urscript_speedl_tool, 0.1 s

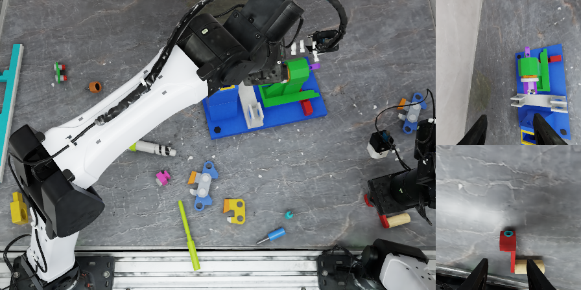R 341 752 146, -3 100 6, 96 1 26, 43. L 105 571 369, 40 75 52, 15 51 -85, 52. Camera 815, 1 95 32, 100 -1 0

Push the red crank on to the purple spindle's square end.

speedl(in_tool([-0.004, 0.001, 0.060, -0.03, 0.00, -0.02]), a=5) # right
rq_move(137) # right
speedl(in_tool([0.000, 0.000, 0.000, 0.00, 0.00, 0.00]), a=5) # left
rq_move(114) # left
